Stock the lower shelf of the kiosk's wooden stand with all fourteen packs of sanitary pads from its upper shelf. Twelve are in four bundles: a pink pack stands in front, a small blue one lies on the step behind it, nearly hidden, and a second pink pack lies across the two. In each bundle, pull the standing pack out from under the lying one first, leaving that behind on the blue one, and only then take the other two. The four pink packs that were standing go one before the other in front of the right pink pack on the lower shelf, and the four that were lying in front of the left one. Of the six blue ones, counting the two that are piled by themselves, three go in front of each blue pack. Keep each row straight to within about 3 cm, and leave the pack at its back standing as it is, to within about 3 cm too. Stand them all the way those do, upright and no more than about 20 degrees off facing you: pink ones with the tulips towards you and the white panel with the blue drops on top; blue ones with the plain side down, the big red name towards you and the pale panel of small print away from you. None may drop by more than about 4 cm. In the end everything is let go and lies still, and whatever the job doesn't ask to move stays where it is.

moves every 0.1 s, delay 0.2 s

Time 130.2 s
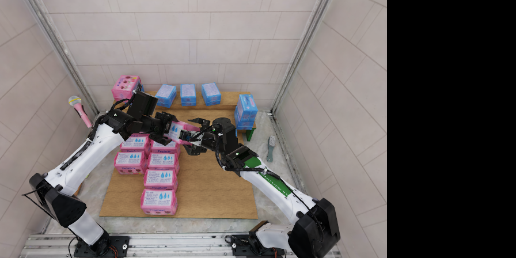C551 R494640360425530559472566430092 L485641363560569540468567433069

R526490477 L501496501
R528492474 L500497501
R521499479 L494502500499499501490
R513508485498498497500 L489505501498498502490
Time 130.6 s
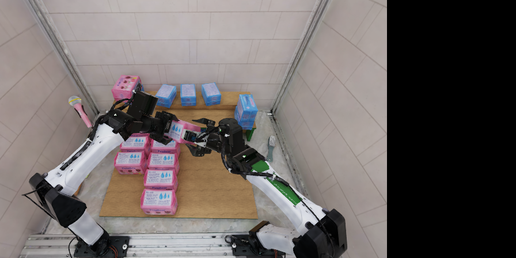C551 R499636357425529560470566431093 L485640364561568541469568434069

R506515490497498497500 L477512497494495505490
R503517494497498496500 L464519494491493507490
R503515495498499497500 L468518492491494507490
R503510496 L466518481490493508490
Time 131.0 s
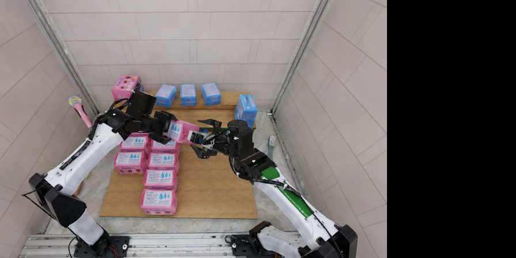C551 R503633353425528560470566431093 L483641365559569541469567432069

R503509496 L465517473489493509490
R503509496 L460518466487491510490
R502507496 L455519466485489511490
R501504498 L453521467484488512490
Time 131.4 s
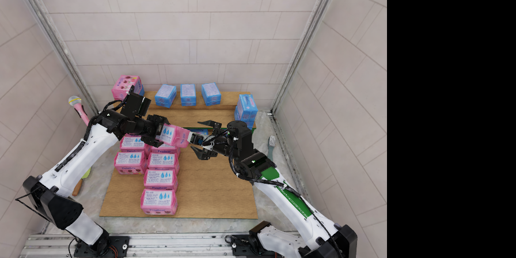C551 R504635353425529560471566431093 L474645362553576539469559426069

R501502499 L452525466483488512490
L463522472486490510490
L463522471485490510490
L461521470485489510490
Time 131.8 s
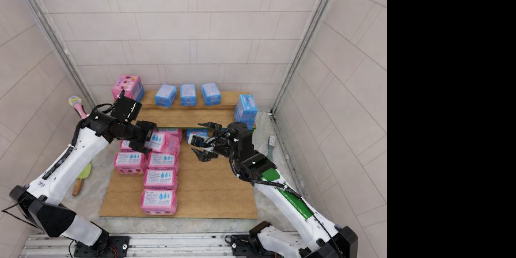C551 R504636352425530559472566430093 L462648355543583535471549418069

L455524467483488511490
L452525462482487513490
L452524460482487513490
L454523459482488513490
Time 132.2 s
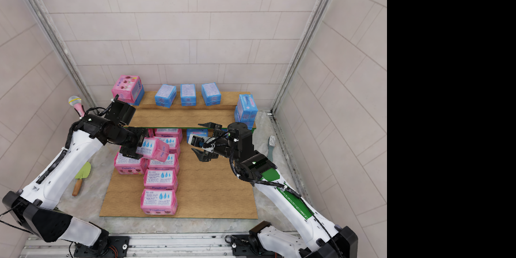C551 R504637352425531559472566430093 L453652349534589530475539411069

L453523458481487513490
L453523457481487513490
L454523457480488513490
L457527459480488513490
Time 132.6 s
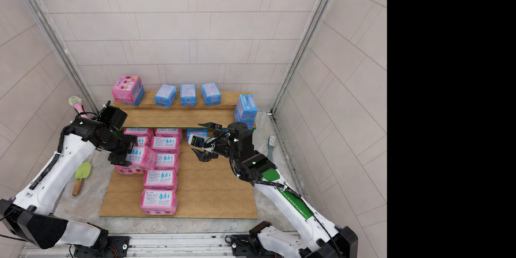C551 R504637352425531559472566430093 L442656343524594524480529406069

L460531462479488514490
L469539470480490512490
L476543477482491511490
L484546485486494508490
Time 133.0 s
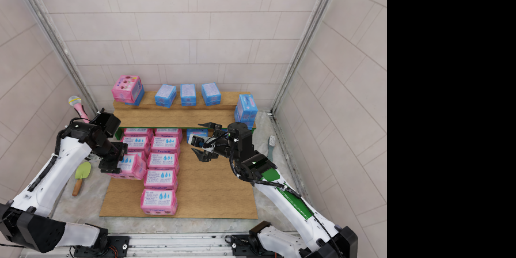C551 R504637352425531559472566430093 L430663336512599512489514402069

L488548492489495507490
L491546496492496505490
L491541497494496505490
L492535495494496504490
